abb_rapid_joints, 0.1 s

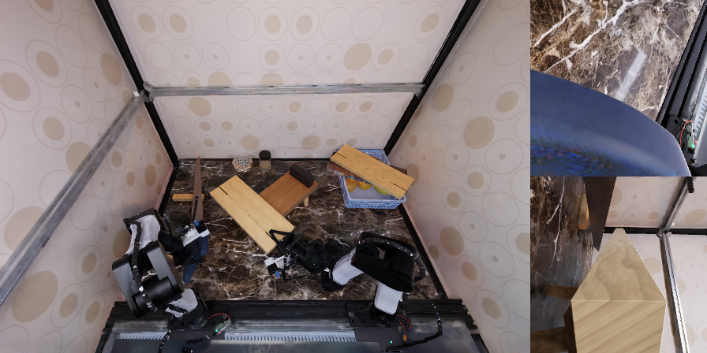R joints 59 105 24 82 9 -91, 236 47 139, 63 77 0, -1 1 100, 19. L joints 31 86 54 -86 30 92, 165 308 117, -7 -64 -77, -78 -44 44, 28. Camera -121 74 891, 65 0 -76, -1 -100 -1
T_ROB_R: MoveAbsJ [59.0,105.0,23.6,81.7,8.6,-90.8], vmax, fine, tool0;
T_ROB_R: g_MoveTo 18.9;
T_ROB_L: MoveAbsJ [30.6,85.5,54.4,-85.8,29.6,92.0], vmax, fine, tool0;
T_ROB_L: g_MoveTo 28.4;

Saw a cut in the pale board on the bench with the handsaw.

T_ROB_R: MoveAbsJ [58.9,106.3,23.3,83.4,8.5,-90.9], vmax, fine, tool0;
T_ROB_R: g_MoveTo 0.0;
T_ROB_L: MoveAbsJ [31.2,84.5,51.7,-86.9,48.7,93.9], vmax, fine, tool0;
T_ROB_L: g_MoveTo 0.0;
